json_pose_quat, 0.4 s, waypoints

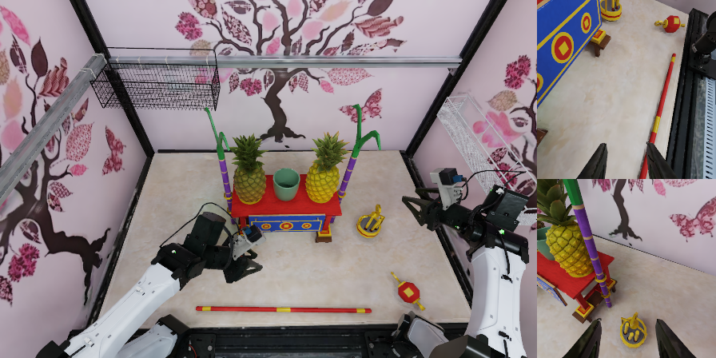R 296 -322 301, 80 49 -34, 53 -85 0, 50. L 177 94 169, 16 -75 -64, -92 -35 18, 36. Camera -118 65 880, 63 -1 -77, -1 -100 0
{"right": {"position": [0.296, -0.322, 0.301], "rotation": [0.157, -0.788, -0.223, -0.551], "gripper": 0.050}, "left": {"position": [0.177, 0.094, 0.169], "rotation": [0.305, 0.765, -0.482, 0.299], "gripper": 0.036}}

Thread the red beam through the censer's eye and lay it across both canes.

{"right": {"position": [0.296, -0.321, 0.301], "rotation": [0.156, -0.789, -0.223, -0.551]}, "left": {"position": [0.123, 0.085, 0.104], "rotation": [0.154, 0.745, -0.634, 0.142]}}
